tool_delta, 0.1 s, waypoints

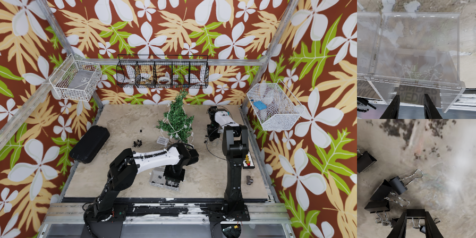R 223 873 548, 0 100 -4, 5 -4 -100, 24. L -34 830 253, -20 96 -21, 96 14 -24, 28. Camera 891, 0 77 64, 100 0 0

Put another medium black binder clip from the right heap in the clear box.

R496523450504500501489 L488480467503498499509
